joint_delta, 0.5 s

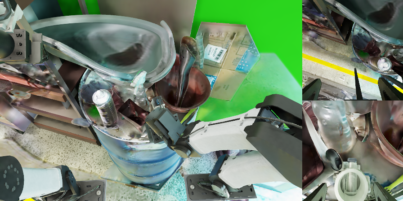R joints 51 78 16 10 23 25, 226 -58 67, 67 19 -72, 29 -96 2, 73. L joints 14 77 99 -83 6 12, 278 279 372, 50 1 -86, 0 -100 -1, 92. Camera -99 -15 715, 55 -3 -83, -6 -100 -1

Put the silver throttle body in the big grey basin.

R484526495523476487501
